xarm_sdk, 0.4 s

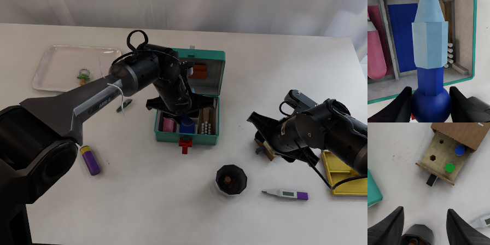R 286 -184 124, 28 6 -96, -53 -82 -20, 45. L 355 13 108, 1 -28 -96, -12 -95 27, 37. Camera 6 10 693, 50 2 -87, 5 -100 1
right.set_servo_cartesian([285.5, -183.5, 123.8, -168.0, -11.5, -35.5])
right.set_gripper_position(381)
left.set_servo_cartesian([354.6, 13.4, 107.9, 164.0, -2.6, -6.2])
left.set_gripper_position(318)

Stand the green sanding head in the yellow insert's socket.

right.set_servo_cartesian([301.7, -207.7, 100.2, -174.3, -5.2, -47.9])
right.set_gripper_position(386)
left.set_servo_cartesian([359.6, 12.1, 103.0, 164.0, 0.3, -2.5])
left.set_gripper_position(0)
